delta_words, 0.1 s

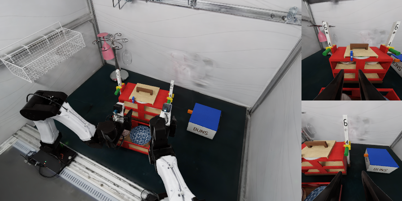R 78 613 464, 29 28 92, 95 -2 -30, 49. L -116 634 520, 31 0 95, 95 0 -31, 34. Camera 817, 0 73 68, 100 0 0

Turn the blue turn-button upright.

done
